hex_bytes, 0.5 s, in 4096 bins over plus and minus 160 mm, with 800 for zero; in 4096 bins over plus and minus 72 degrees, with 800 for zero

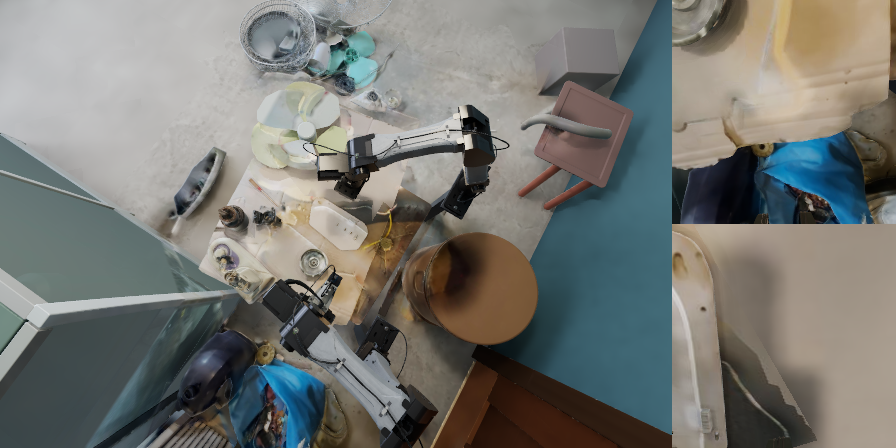R 40 891 263, -6 100 -3, 49 6 87, 1. L -60 821 -92, 0 100 -1, 83 -1 -55, 16. Camera 974, 0 99 17, 100 0 0

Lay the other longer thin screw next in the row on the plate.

7B24D18CF7CF7F3CBFFFF800800800800800800D37
